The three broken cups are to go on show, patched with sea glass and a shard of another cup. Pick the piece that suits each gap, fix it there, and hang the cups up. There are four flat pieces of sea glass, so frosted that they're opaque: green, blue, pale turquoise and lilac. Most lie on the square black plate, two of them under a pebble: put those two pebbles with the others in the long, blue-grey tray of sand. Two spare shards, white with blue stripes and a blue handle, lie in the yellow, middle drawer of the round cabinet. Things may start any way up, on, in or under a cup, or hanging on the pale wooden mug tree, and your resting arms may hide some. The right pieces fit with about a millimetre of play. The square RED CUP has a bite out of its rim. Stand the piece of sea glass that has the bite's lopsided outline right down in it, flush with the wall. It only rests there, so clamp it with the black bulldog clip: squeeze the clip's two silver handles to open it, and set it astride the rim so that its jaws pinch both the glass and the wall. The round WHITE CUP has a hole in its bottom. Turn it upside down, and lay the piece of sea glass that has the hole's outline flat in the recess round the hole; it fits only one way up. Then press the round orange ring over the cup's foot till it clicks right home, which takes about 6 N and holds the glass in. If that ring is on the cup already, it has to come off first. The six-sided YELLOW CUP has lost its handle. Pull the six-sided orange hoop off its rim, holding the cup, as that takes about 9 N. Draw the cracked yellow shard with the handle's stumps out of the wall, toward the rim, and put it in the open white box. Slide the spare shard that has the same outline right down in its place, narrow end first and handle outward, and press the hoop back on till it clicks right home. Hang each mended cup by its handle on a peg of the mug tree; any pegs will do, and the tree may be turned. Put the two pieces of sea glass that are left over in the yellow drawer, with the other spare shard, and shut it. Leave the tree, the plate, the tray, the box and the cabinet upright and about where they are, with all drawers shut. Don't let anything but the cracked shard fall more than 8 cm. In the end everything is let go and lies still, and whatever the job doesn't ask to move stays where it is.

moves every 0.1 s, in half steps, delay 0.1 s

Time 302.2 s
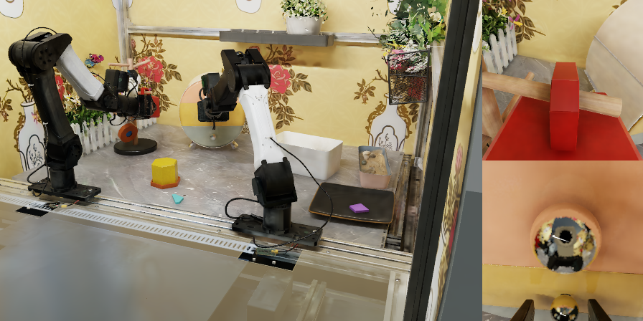C520 R473600636488537592599499513025 L418593630530529591595487473071

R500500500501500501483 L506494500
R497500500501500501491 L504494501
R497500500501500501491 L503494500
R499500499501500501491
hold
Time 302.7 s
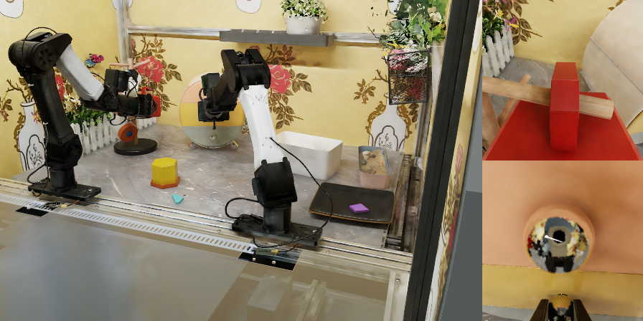C520 R473600636489537592599499513021 L418593630531528591595487472071

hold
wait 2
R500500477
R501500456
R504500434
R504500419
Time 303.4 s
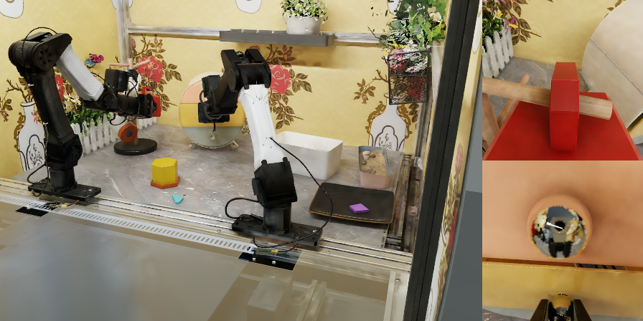C520 R474600632488534593599499513021 L418593630531528591595486471071

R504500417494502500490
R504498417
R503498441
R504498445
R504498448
